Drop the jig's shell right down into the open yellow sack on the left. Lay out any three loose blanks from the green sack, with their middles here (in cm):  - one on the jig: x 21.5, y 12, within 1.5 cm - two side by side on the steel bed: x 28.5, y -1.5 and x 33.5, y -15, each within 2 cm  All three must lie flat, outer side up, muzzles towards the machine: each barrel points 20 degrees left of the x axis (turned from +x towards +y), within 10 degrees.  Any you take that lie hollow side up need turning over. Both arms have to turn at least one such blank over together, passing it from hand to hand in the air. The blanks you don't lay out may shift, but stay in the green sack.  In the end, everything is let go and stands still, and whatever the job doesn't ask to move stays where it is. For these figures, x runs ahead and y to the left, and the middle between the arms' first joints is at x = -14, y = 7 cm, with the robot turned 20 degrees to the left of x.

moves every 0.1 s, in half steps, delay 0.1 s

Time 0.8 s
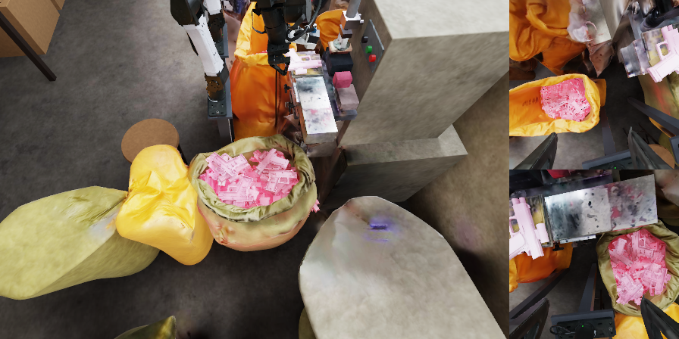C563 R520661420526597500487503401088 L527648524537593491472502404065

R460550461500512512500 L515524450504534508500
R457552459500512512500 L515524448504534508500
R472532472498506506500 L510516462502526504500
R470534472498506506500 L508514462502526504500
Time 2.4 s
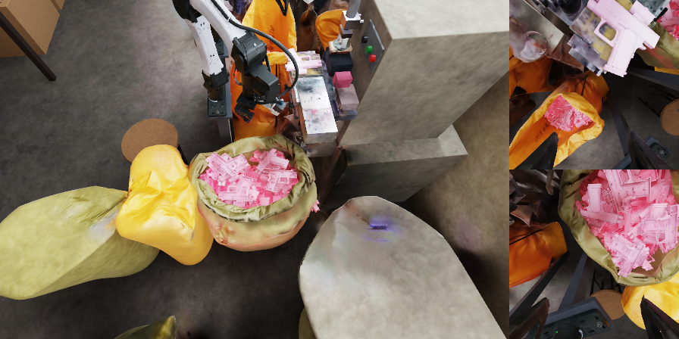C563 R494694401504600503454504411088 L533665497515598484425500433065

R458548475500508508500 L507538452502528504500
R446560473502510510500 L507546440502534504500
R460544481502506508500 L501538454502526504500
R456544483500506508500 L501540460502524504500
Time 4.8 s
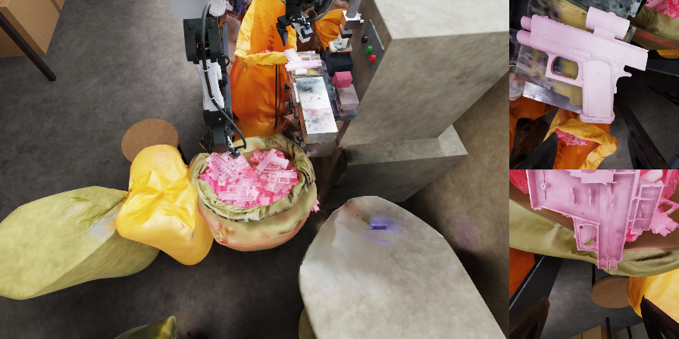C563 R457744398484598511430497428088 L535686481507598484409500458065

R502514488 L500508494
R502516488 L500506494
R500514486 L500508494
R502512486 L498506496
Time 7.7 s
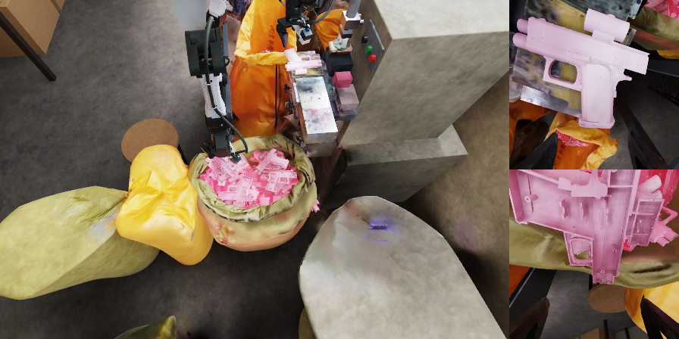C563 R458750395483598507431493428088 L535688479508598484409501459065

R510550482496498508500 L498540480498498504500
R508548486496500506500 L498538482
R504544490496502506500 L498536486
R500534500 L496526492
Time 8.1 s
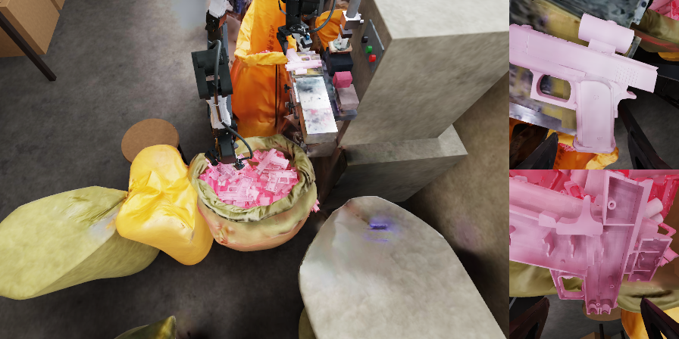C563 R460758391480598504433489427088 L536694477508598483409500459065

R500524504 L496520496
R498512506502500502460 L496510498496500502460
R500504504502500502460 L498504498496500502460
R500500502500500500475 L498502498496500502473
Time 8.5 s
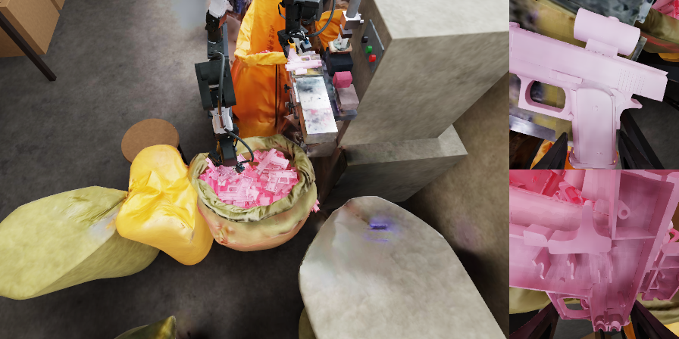C563 R460762391479598504432488427065 L536697476508598483409500458046

R500500502500500500478 L498500498498500502473
R500500504500500500478 L496500500498500502473
R500500504500500500478
R500500504
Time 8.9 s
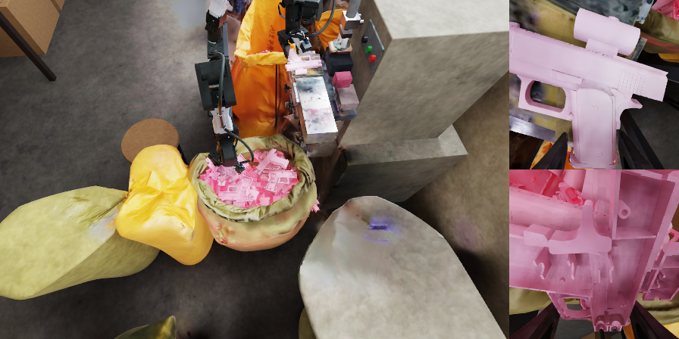C563 R460762391479598504432488427064 L536697476508598483409500458046

R500500506
R500500506
R500500506
R500494506 L498494498
R500486506 L498486498
R500470506 L498470498
R500454502 L502452498
R516442500504490490490 L500446516496494502490
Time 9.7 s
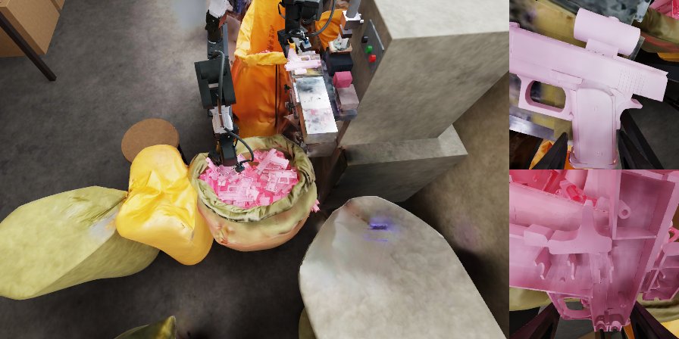C563 R460759391479598504432488427064 L534696477504599484409497458046

R530440508510478482490 L504444532496486500490
R544442513514472470490 L501448554494478498490
R556444507512468462490 L499448574496472498490
R550458499508472466490 L497456560496476496490
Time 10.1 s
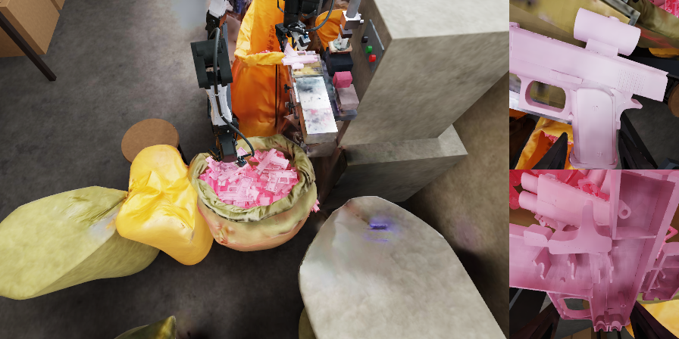C563 R462751393483598510437497422064 L532693482501599484412493452046

R550460495506474464490 L489474564498476500490
R552456501508474464490 L485486570498474502490
R550454501508476464490 L487488574498472502490
R552452495504478462490 L489490578498470498490
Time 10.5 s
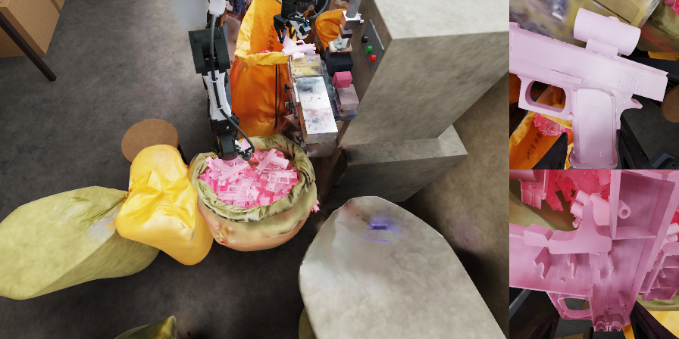C563 R469744394497599517448513415064 L530692495500599484421490439046

R552450499506478462490 L487494578498470498490
R552448503507478460490 L487498582498468498490
R552448503505478460490 L491502580498468496490
R554448503505478460490 L491506580498468494490
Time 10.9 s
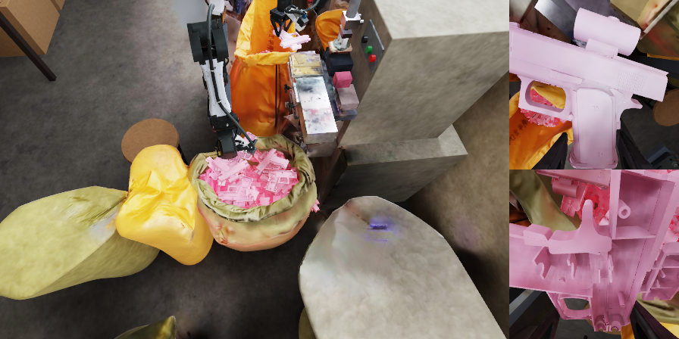C563 R474738396509597523459525412064 L526694508499599484433488426046

R552448505505480460490 L491508580500468494490
R542460501500484466490 L495500556500478494490
R544458503500484466490 L495504556502478492490
R546454509504484464490 L493508564502476490490
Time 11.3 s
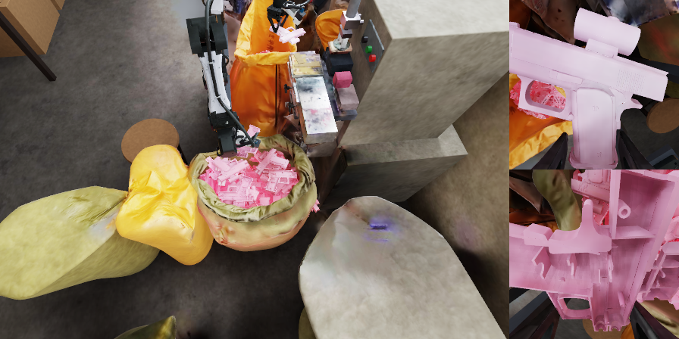C563 R479733397519594529470534411064 L524698519501599484445487418046

R550448511504482462490 L487514580502470492490
R542456505500486468490 L491506560502478494490
R544454509500486466490 L491508558504478492490
R548450515502486464490 L491514566506476490490
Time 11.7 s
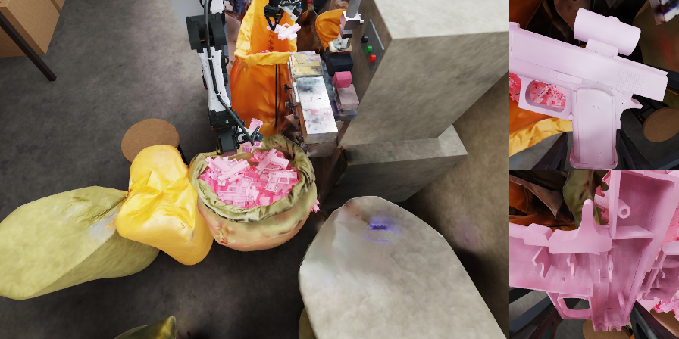C563 R483728399528590535479541411064 L521703529504599485458488410046

R552446521505484460490 L485520580506470492490
R546454511500486466490 L489510560506480494490
R548452515500486464490 L489510560506480492490
R552446523502486462490 L487516570508478492490
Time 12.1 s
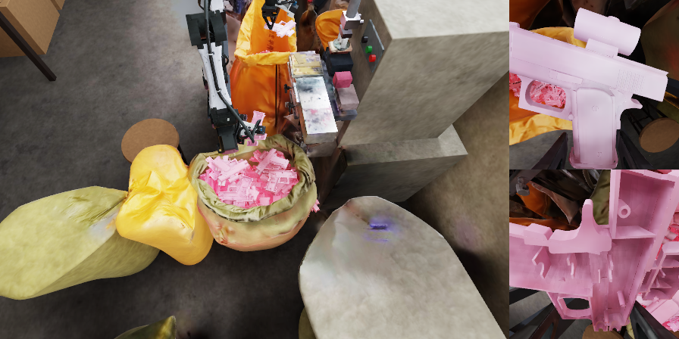C563 R487723403535584540489547412064 L518707537508599486470489405046

R556440529505484458490 L479522582510472492490
R560436533505484454490 L477524582510472492490
R564432537505484452490 L475528582510474494490
R560434535503486454490 L475524574510476496490
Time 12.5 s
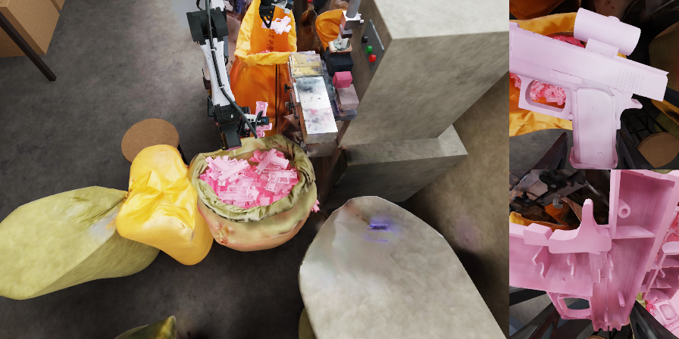C563 R493717408543576548503552415064 L515713549514598490486491401046

R564432539505488452490 L475526570510478496490
R565430545507488450490 L473532568510480498490
R559434545507488454490 L473528562508482500490
R559432551507490454490 L475526556508486502490
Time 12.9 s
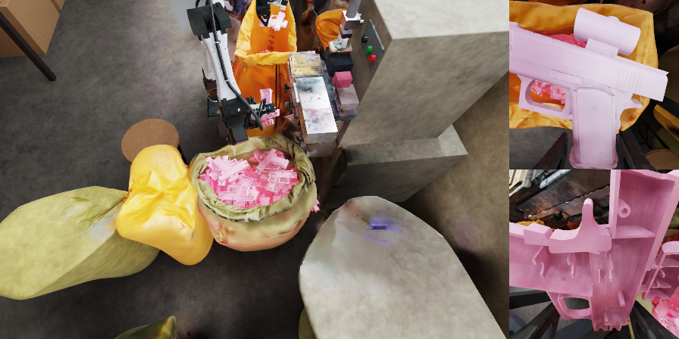C563 R501709415551566555519554418064 L512718559519598495500495400046

R559430555509490452490 L477524554508488500490
R553434557511492454490 L481522548508490500490
R553432561513492454490 L484522538506494502490
R553430563513492452490 L490520534
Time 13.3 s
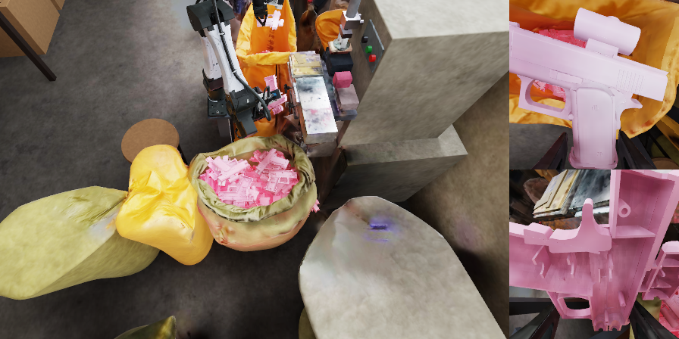C563 R510701422558554562537551422064 L509723566521598498508496400046

R547434555513494456490 L492516528
R545434553511494454490 L492510526506502502535
R547432555507492450490 L496506524506502502535
R541440547507496460490 L496504520504502502525
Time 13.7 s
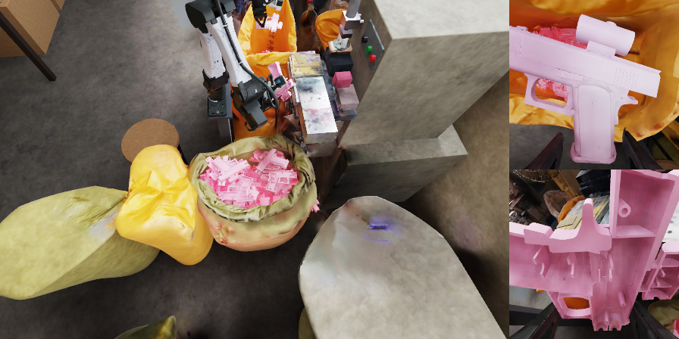C563 R517693430561542567553542426064 L508725568520598499509497400079

R532450536512502476490 L496502516
R518464526518506490490 L504490500498502502491
R508472524518506496490 L510482482490502502491
R502480520516504498490 L523470458482502502495
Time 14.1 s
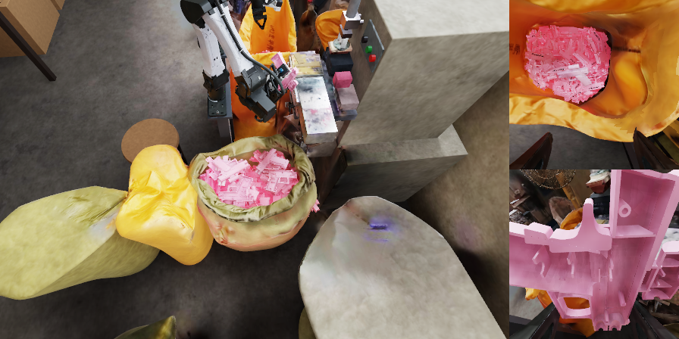C563 R521689433564537567557536426064 L507726567518598496508495400074

R498482516514502498490 L541458449478502498500
R498484514512502496490 L546458467486500492500
R498484512510502494490 L548454465484498492500
R498484512510502494490 L547448455480498494500
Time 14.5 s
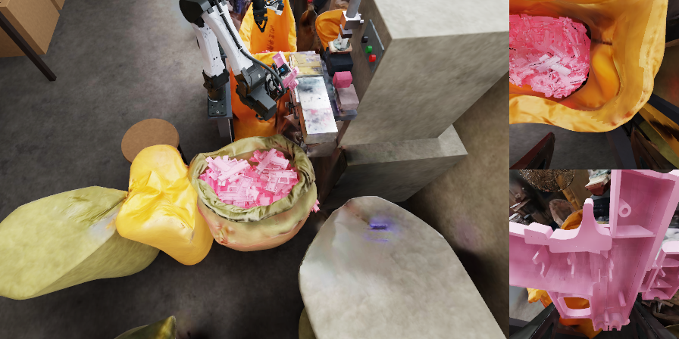C563 R522689434565536567556538426064 L507724557513598482507481402071

R498484514510502494490 L551446449480498494500
R498484514510500494490 L553442447480498494500
R498484514510500492490 L551440443478498496500
R498484512508500492490 L551436439476496498500
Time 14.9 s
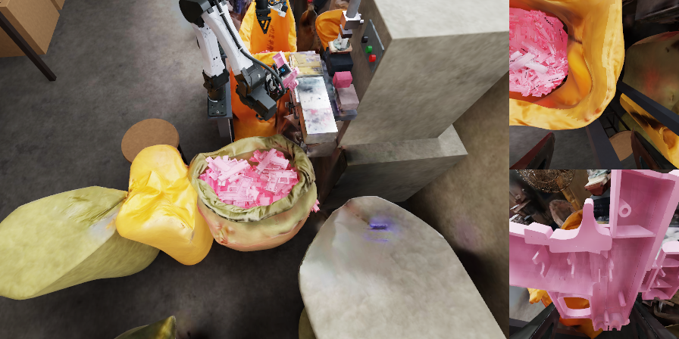C563 R522689434565536567555539426064 L511718544508594467508466406071

R498484512508500492490 L545450461486496494500
R498486512508500492490 L543450459484496496500
R498486512508500492490 L539446448482496500500
R498486512508500492490 L545438437478496502500
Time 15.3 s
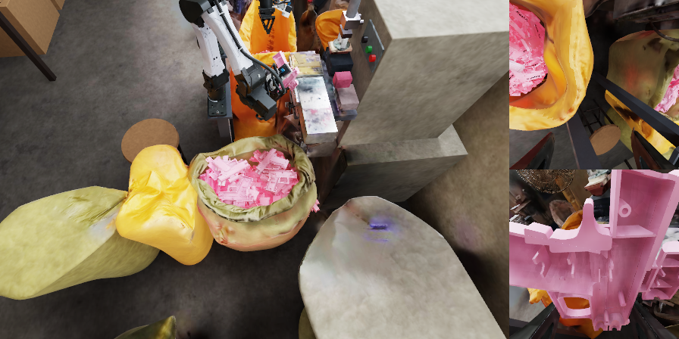C563 R522689434565536567555539426064 L513713536505591458509458410071

R498486512508500492490 L541450455484496500500
R498486512508500492490 L541450453482494502500
R498488512506500494490 L537448444480494506500
R498490508504500494490 L539444430476496508500
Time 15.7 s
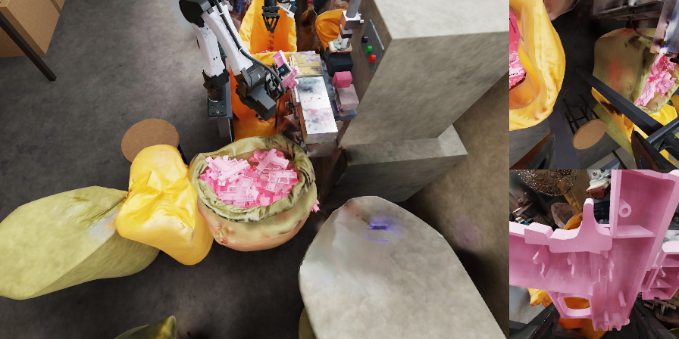C563 R522688434565534568555540427064 L516707527502586449512449415071

R498492506 L535456448482496504500
R498496504 L535454448482494506500
R498498502 L531450440480494510500
L535442428478494512500
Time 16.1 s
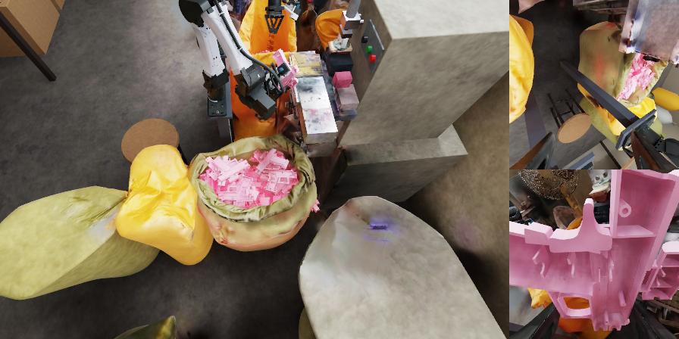C563 R522687435566532568556540427064 L519700515495579439517441421071

L533454446482494508500
L531452444482492510500
L529448438482492512500
L531440424478494514500
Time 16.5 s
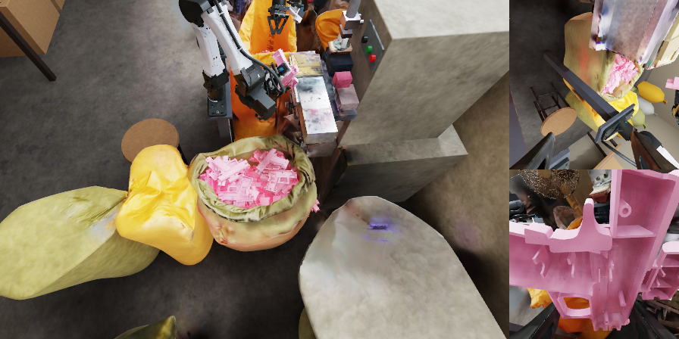C563 R522687435566531568556539427064 L521695506490573432523436427071

L529452444482494510500
L529452444482494512500
L527448436482494514500
L529440422480494514500
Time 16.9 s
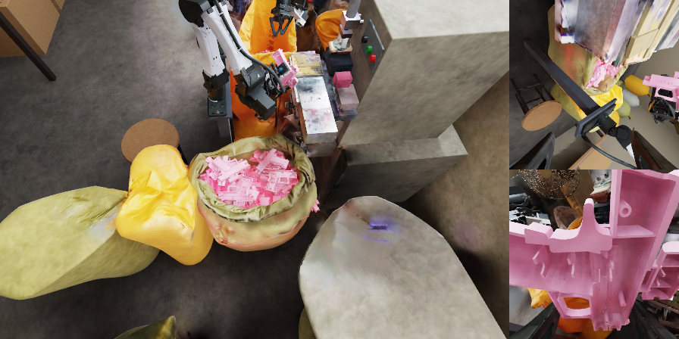C563 R522687435566531568557539427064 L523689496485566426530432433071

L523450440484494510500
L521448442482494512500
L521444436482496514500
L523438422480496514500
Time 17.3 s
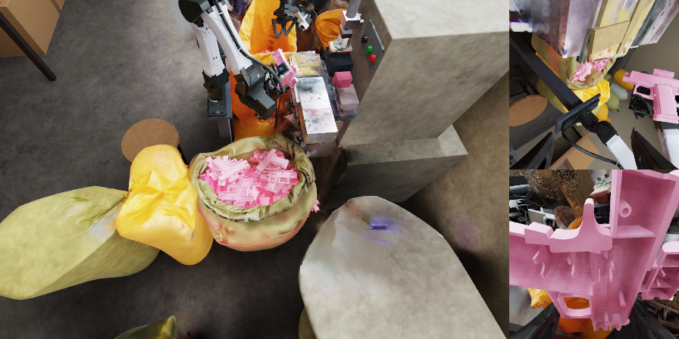C563 R522687435566531568557539427064 L524684487482560422535430438071

L521450438484496510500
L517448438482496512500
L519446434480496514500
L517440422480498514500
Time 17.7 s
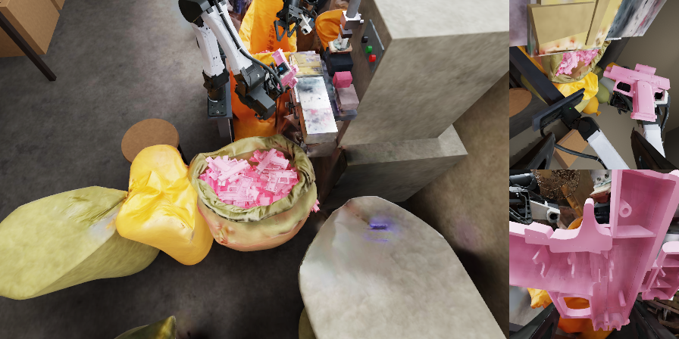C563 R522687435566531568557539427064 L526677476478551417542428445071

L515438418478500514500
L515440420478500516500
L515446430480498514500
L511454438482498512500
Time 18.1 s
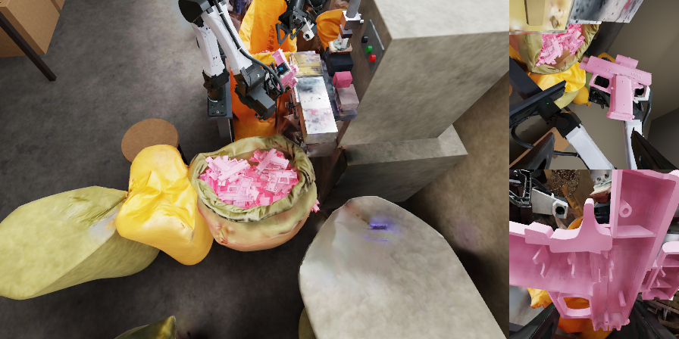C563 R522687435566531568557539427064 L526671463473541413547427450071

L509458446486498510500
L507460454488500510500
L506464462490500508500
L506472468492500504500
